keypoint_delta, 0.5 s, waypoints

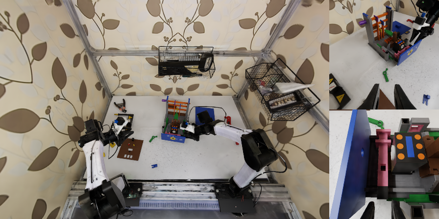R 132 808 435, -68 73 12, 18 1 98, 21. L -192 647 375, 71 43 55, 61 -1 -79, 22. Camera 889, -1 78 63, 100 1 0

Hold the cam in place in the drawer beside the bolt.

R506493498499497504496497495 L500500500503500496497500503
